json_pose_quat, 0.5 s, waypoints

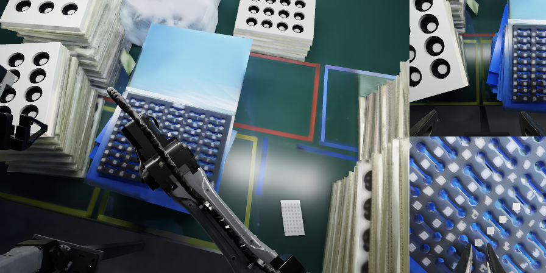R 310 86 307, 29 28 -92, 70 -71 1, 19. L 275 354 455, 47 -2 -88, -1 -100 2, 93. Camera 152 -64 943, 35 8 -93, 22 -97 0
{"right": {"position": [0.310, 0.086, 0.307], "rotation": [0.074, -0.905, -0.373, -0.191], "gripper": 0.019}, "left": {"position": [0.275, 0.354, 0.455], "rotation": [0.009, 0.970, -0.002, 0.241], "gripper": 0.093}}

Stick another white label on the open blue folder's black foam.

{"right": {"position": [0.313, -0.039, 0.352], "rotation": [0.041, -0.954, -0.178, -0.236], "gripper": 0.020}}
